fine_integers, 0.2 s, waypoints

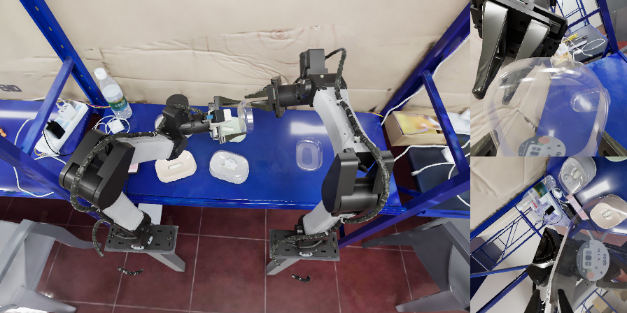R 330 -61 274, 12 92 -36, -60 -22 -77, 17. L 309 -38 219, 23 -97 -2, -85 -19 -49, 88. Camera -164 -28 848, 48 0 -88, 4 -100 2
33047,-6067,27420,-18267,6955,3107,1704,30930,-3771,21876,11448,-15307,17164,8784

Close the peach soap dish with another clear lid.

33476,-6851,27420,-18387,6905,3079,1814,30908,-3171,22076,11381,-15233,17216,7682
